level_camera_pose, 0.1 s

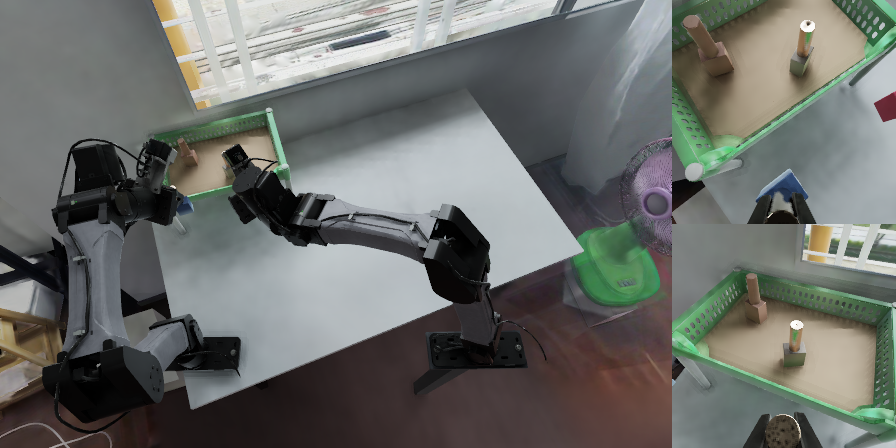R -201 705 476, -55 43 71, 79 -2 62, 15. L -333 698 437, 21 77 60, 95 -1 -32, 14. Camera 937, -1 88 47, 100 1 0
R450676369445543571579498562015 L417675359521577560595499468014

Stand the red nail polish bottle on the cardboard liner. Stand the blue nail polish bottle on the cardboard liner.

R452674374453543577585499552000 L425673362517577562597499474000
